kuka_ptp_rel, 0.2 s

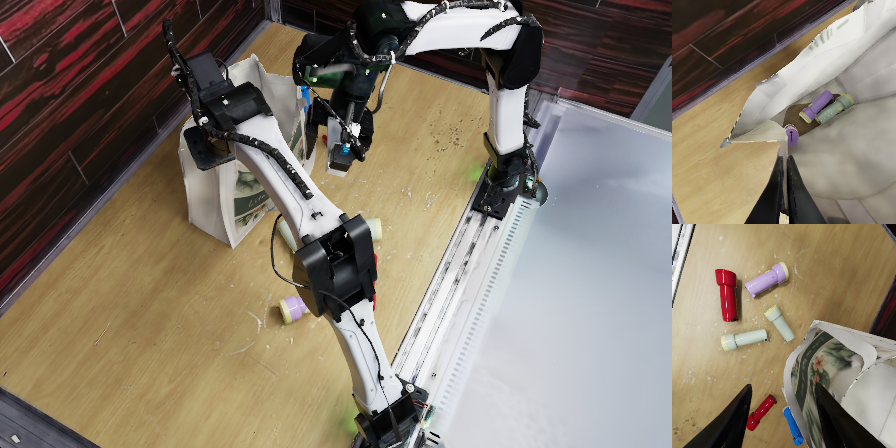R joints 42 104 114 -79 -7 -71, 277 -16 246, 17 32 -93, 88 38 29, 63. L joints -29 120 132 -68 0 6, 452 66 252, 48 -25 -84, -55 -84 -7, 3. Camera -17 518 969, 25 -48 -84, -89 -46 0

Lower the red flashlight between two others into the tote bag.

R: PTP_REL {A1 3.75, A2 -1.29, A3 -5.54, A4 1.81, A5 2.56, A6 4.26}
R: GRIP(65.2)
L: GRIP(0.0)
